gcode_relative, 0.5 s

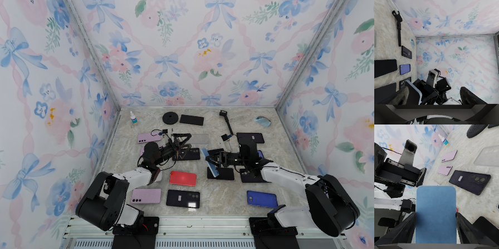R 260 -32 160, 22 91 -35, 49 -41 -77, 69. L 310 70 231, 51 -86 5, -7 2 100, 91. Camera -117 75 885, 63 0 -78, 0 -100 0

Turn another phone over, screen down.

T1 G91 G1 X-82.4 Y-20.0 Z-49.2 A-32.1 B-15.2 C26.5 S28.7
T2 G91 G1 X-0.6 Y0.1 Z0.0 A-0.1 B0.1 C-0.1 S92.2
